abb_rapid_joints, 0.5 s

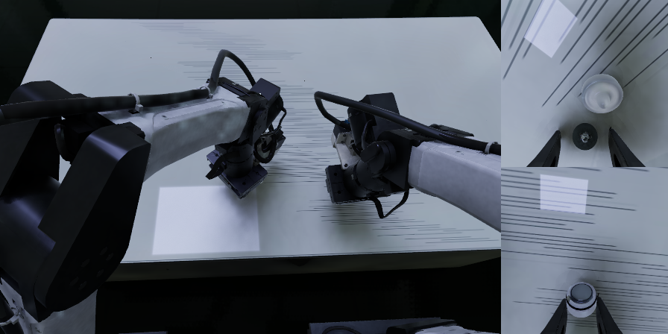R joints 6 87 46 -36 1 0, 283 -201 37, 22 2 -97, 10 -100 0, 26. L joints -36 122 85 -55 1 15, 313 4 14, -1 1 -100, -77 -64 0, 45. Camera 64 0 561, 47 -4 -88, -5 -100 3
T_ROB_R: MoveAbsJ [6.0,87.4,45.6,-35.6,0.7,0.5], vmax, fine, tool0;
T_ROB_R: g_MoveTo 26.0;
T_ROB_L: MoveAbsJ [-35.8,121.6,84.8,-54.6,0.5,14.6], vmax, fine, tool0;
T_ROB_L: g_MoveTo 45.3;

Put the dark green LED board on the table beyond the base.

T_ROB_R: g_MoveTo 0.0;
T_ROB_L: MoveAbsJ [-35.8,121.9,85.9,-55.1,0.7,14.7], vmax, fine, tool0;
T_ROB_L: g_MoveTo 45.2;
